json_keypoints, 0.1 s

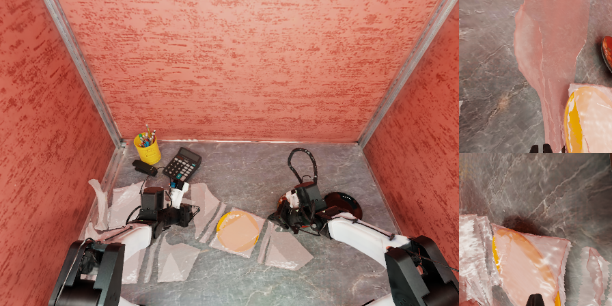R 321 -92 76, 30 63 -72, -32 -64 -69, 0. L 349 169 81, 50 -69 -52, -44 -72 54, 4. Camera -64 66 870, 65 -1 -76, 0 -100 2
{"right": {"points": [285.1, -166.8, 162.3, 324.3, -85.2, 83.0, 317.9, -98.0, 69.1]}, "left": {"points": [289.1, 251.9, 143.0, 343.8, 160.1, 87.2, 354.3, 177.5, 74.1]}}

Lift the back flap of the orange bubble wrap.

{"right": {"points": [285.5, -165.2, 160.1, 324.7, -83.7, 80.5, 318.2, -96.6, 66.7]}, "left": {"points": [289.0, 251.9, 143.1, 344.7, 161.7, 86.0, 353.4, 176.1, 75.2]}}
